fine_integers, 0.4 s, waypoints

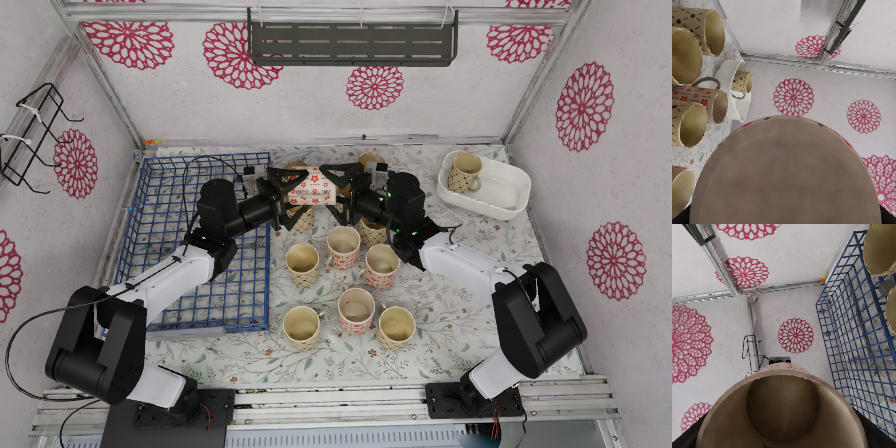R 393 -1 262, 58 80 -11, -16 -2 -99, 81. L 381 49 263, 53 -84 -9, 15 -1 99, 81. Camera -104 0 913, 52 -2 -85, -3 -100 1
39305,-128,26190,-15791,6157,-3834,8118,38074,4866,26259,15761,5634,3328,8132

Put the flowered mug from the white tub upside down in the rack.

36393,-1414,26090,-16269,4697,-3896,9180,40373,10012,25527,16832,5999,4014,4080
